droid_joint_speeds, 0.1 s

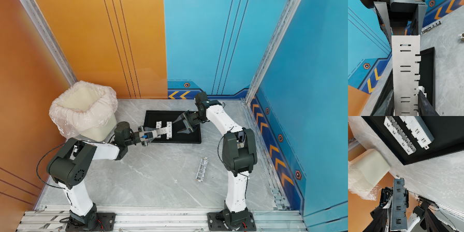R joints 13 115 98 -54 -50 63, 399 -74 162, 2 79 -61, -64 -46 -61, 53. L joints -22 106 46 47 43 46, 383 28 137, 41 -89 -17, -77 -24 -59, 32. Camera -122 -57 871, 64 0 -77, 0 -100 0

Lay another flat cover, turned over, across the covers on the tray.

[-0.07, -0.15, -0.43, 0.51, -0.36, 0.43, 0.41, 0.00, 0.26, 0.02, 0.62, 0.06, -0.18, 0.76]
